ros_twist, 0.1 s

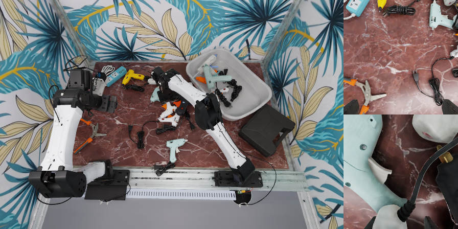R 416 35 35, 15 3 -99, 33 -94 2, 51. L 268 291 249, 50 -11 -86, -21 -98 0, 91. Camera -167 -9 928, 49 2 -87, 2 -100 -2

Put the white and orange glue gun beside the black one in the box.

right_twist: {linear: {x: 0.000, y: 0.000, z: 0.000}, angular: {x: 0.00, y: 0.00, z: 0.00}}
right_gripper: {position: 0.050}
left_twist: {linear: {x: 0.000, y: 0.000, z: 0.000}, angular: {x: 0.00, y: 0.00, z: 0.00}}
left_gripper: {position: 0.092}
